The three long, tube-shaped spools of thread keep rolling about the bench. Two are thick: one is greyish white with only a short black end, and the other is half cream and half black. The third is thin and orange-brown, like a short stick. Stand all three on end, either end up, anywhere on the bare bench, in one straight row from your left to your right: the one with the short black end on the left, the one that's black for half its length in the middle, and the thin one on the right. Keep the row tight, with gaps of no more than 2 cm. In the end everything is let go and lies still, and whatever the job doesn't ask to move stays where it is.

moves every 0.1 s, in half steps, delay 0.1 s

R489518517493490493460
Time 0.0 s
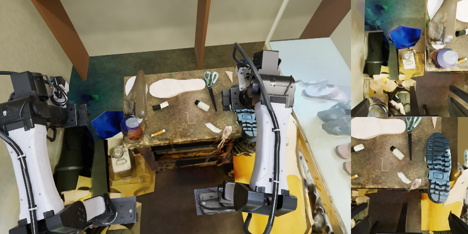C562 R546650350496589546599499511092 L412646335497589545599499510092

R479538534487482485460
R463562557477468472474
R460576570473458462491
R459578576470454456495
R463570580474452454500
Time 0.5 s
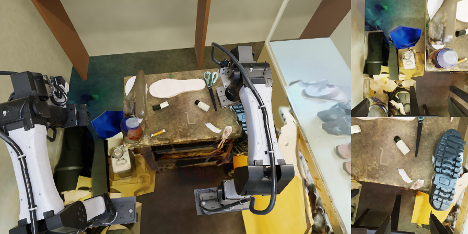C562 R539662357500595530595491530044 L412646335497589545599499510092

R463558582478450454500
R463558580476448454500
R463560580474448454500
R465564581474448454500
R467570579478452460500
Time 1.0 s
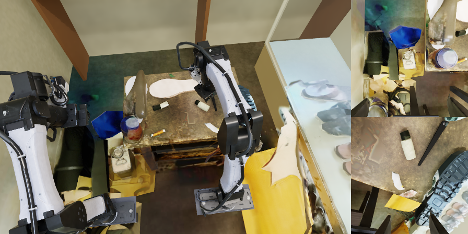C562 R530680373520597511574478563044 L412646335497589545599499510092

R471574577483458465500
R480580564492472477500
R485584554499484486500
R493578539503492494500
R500578518497496494500
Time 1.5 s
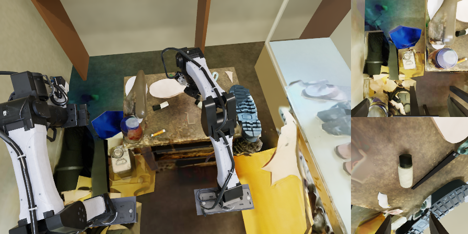C562 R524700387533594509556473578044 L412646335497589545599499510092

R505570506493496495500
R506560501494496497500
R506536499
R504518500
R502510500
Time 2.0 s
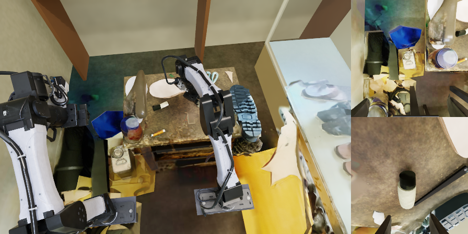C562 R524709388534594507555474579044 L412646335497589545599499510092

R502510500
R502510500
R502510500
R500510500
R502510500
R502510500
R502510500
R502510500
R502510500
R502508500
R502508500
R502506500
R502506500
R500506502
R500506500
R502506502
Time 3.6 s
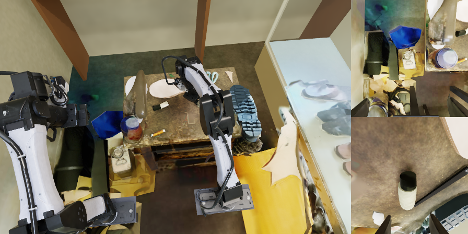C562 R524709388534594507554474580044 L412646335497589545599499510092

R502504502
hold
hold
hold
hold
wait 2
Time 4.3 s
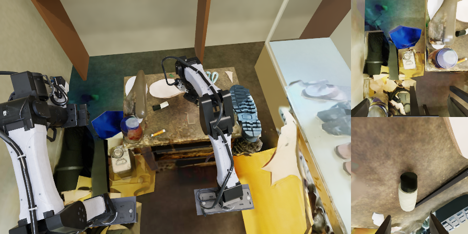C562 R525710388535594507554474580044 L412646335497589545599499510092

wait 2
R502502500502504500500
R504508498502508500500
R508512495502510498500
R507514491500510498500
R507516493500508498500
R506518495500508500500
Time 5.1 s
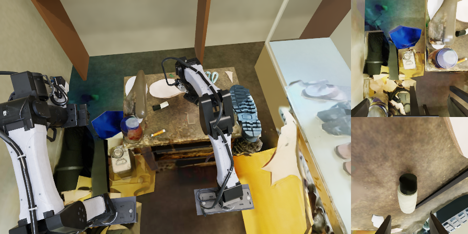C562 R525712388536593507555473579044 L412646335497589545599499510092

R506520495500506500500
R505522493
R507522493
R508520495
R508520495
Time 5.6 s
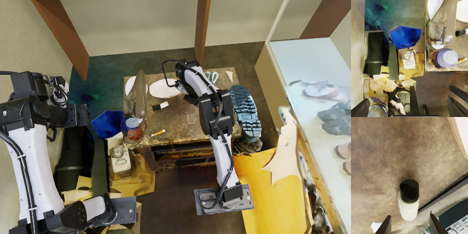C562 R525714388535593508556472578044 L412646335497589545599499510092

R508522495
R507522493
R508522495
R510522495
R510520495
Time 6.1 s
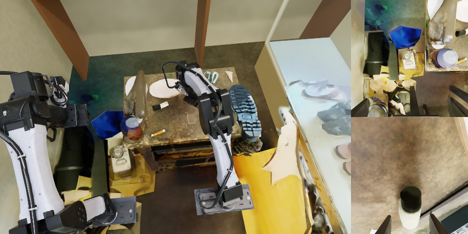C562 R525718389535593508556472578044 L412646335497589545599499510092

R509522493
R508522495
R508522495
R507522493
R507522493
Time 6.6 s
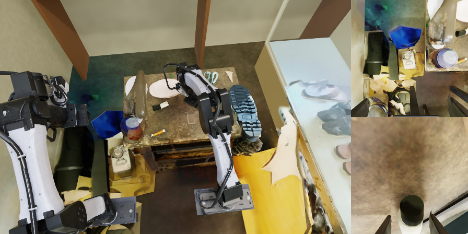C562 R525721389535593508556472578044 L412646335497589545599499510092

R507520493
R507522493
R500500500500500500500
hold
R500498500
R500496500
R500494500
R498492500
R498492500
R498490502
R498488502
R498488502
R498488502502502500495
R498488502502502500495
R498488502502502500490
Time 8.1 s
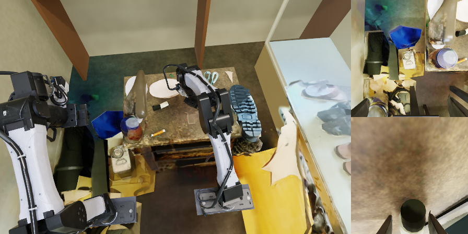C562 R525722389536593508556472578041 L412646335497589545599499510092

R500488502502502502490
R500488502502502502490
R498488502502502502490
R496488502502500502490
R496488502502500502495
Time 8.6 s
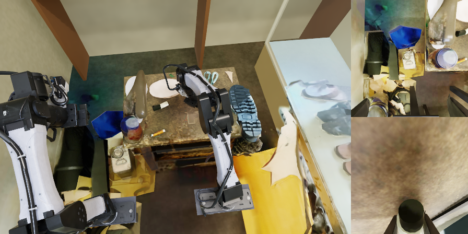C562 R526722389536593508556472578029 L412646335497589545599499510092

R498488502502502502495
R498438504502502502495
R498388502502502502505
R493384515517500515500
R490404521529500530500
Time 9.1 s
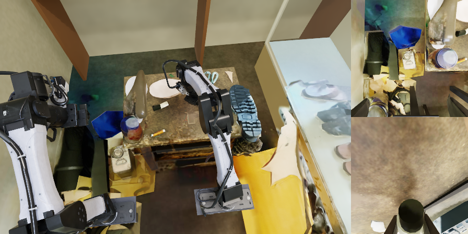C562 R526712388536593505556474579025 L412646335497589545599499510092

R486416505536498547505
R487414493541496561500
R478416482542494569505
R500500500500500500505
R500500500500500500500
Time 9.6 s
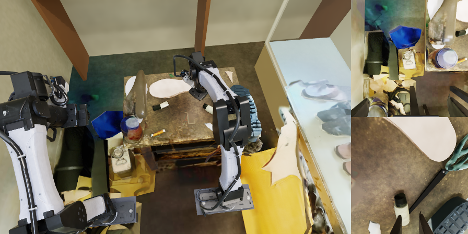C562 R526702391513595528564470571018 L412646335497589545599499510092

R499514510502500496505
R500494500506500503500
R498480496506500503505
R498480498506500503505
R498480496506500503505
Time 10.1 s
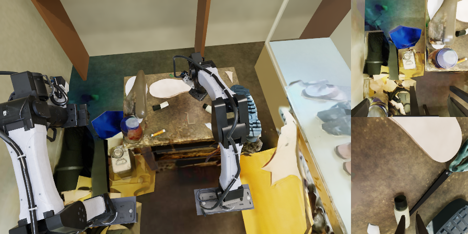C562 R526706392515595526563471572009 L412646335497589545599499510092

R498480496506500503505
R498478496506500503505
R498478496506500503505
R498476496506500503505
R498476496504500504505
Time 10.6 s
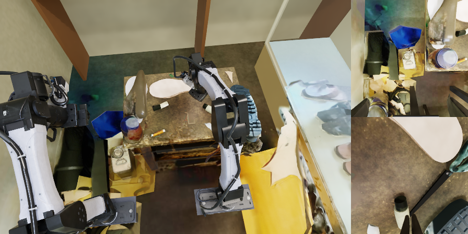C562 R526706392515595526563471572001 L412646335497589545599499510092

R500476496504500504505
R498476496506500503500
R507478485498500498540
R516478473491500491540
R527478462482500481524
R533476465480500476505
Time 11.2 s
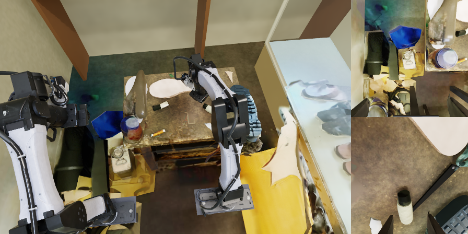C562 R528706386520596518562474574041 L412646335497589545599499510092

R534490475482502476500
R534512479484502477500
R525526488491500485500
R518528494497500490500
R509526493
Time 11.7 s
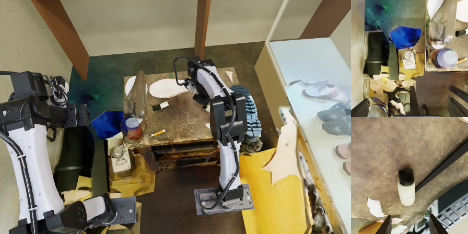C562 R534707382532594508559474576043 L412646335497589545599499510092

R507528493
R503520494
R503514492
R501510492
R501510494
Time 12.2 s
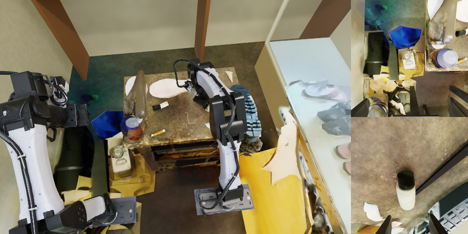C562 R535709382533594508559473576043 L412646335497589545599499510092

R501508494
R501508494
R501508494
R501508494
R501508494
R501508494
R500504496
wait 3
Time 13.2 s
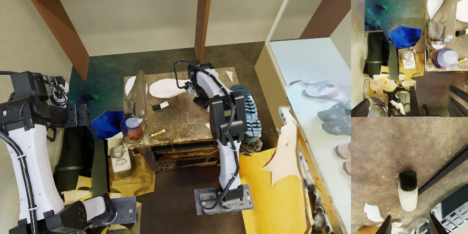C562 R535711381533594507559474576043 L412646335497589545599499510092

R502506500496500500500
R502512500
R502514502494500499500
R500512502
R501510506
R501504508
R501506508
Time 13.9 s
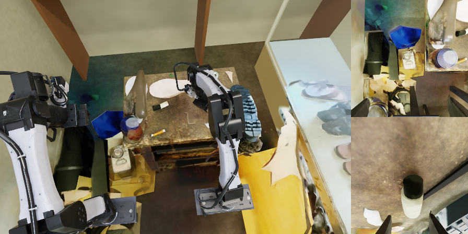C562 R535714380534594503558476577043 L412646335497589545599499510092

R501512508
R503514506
R504516502
R504518500
R504518500
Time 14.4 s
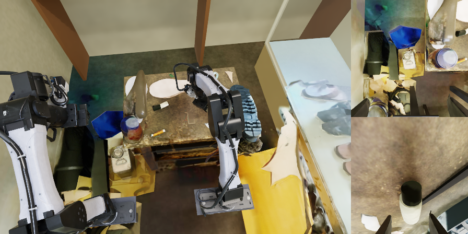C562 R535716382534594505558475577043 L412646335497589545599499510092

R506518499
R506518499
R506516499
R506518499
R506520499
